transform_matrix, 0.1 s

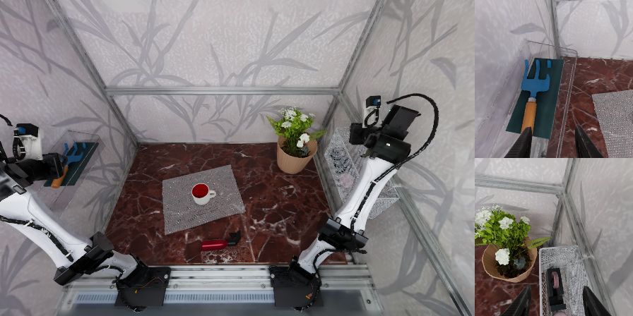R 395 -505 467, 87 -19 -46, -11 -98 18, 52. L 246 477 477, 78 24 -58, 20 -97 -14, 43. Camera -117 -71 939, 62 0 -78, 0 -100 0
right matrix: 0.487 -0.112 0.866 0.395 0.104 -0.977 -0.185 -0.505 0.867 0.180 -0.464 0.467; gripper: 0.052
left matrix: 0.597 0.195 0.778 0.246 0.002 -0.970 0.242 0.477 0.802 -0.143 -0.580 0.477; gripper: 0.043

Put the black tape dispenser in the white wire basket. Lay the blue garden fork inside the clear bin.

done
